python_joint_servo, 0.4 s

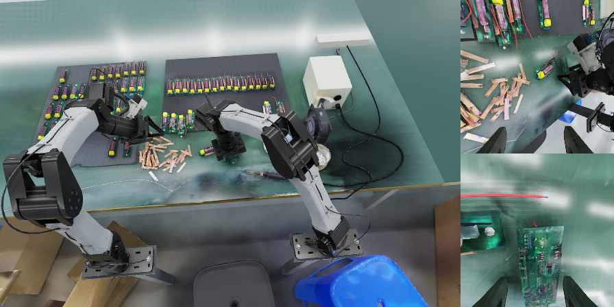R joints 41 132 103 -65 7 28, 330 -50 17, 2 -15 -99, 22 -96 15, 55. L joints -1 98 73 -52 41 -1, 350 192 150, 17 -66 -73, -15 -75 64, 57. Camera -134 -18 870, 48 -3 -87, -8 -100 -1
right.servo_j([0.716, 2.308, 1.790, -1.138, 0.124, 0.495])
right.gripper.move(0.055)
left.servo_j([-0.018, 1.709, 1.281, -0.903, 0.721, -0.023])
left.gripper.move(0.057)

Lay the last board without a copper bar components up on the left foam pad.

right.servo_j([0.702, 2.292, 1.750, -1.122, 0.093, 0.478])
right.gripper.move(0.037)
